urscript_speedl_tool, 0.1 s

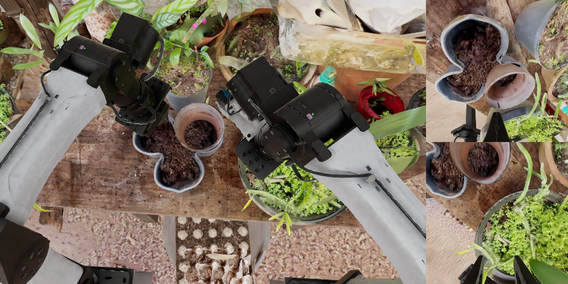R 85 576 199, -7 98 20, 76 -8 65, 35. L -101 620 283, 28 95 9, 51 -23 83, 0. Camera 797, 0 94 35, 100 0 0

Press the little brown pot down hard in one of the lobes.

speedl(in_tool([-0.110, 0.103, -0.043, 0.02, 0.06, 0.42]), a=5) # right
rq_move(158) # right
speedl(in_tool([-0.084, 0.072, 0.072, 0.29, 0.25, -0.29]), a=5) # left
rq_move(255) # left
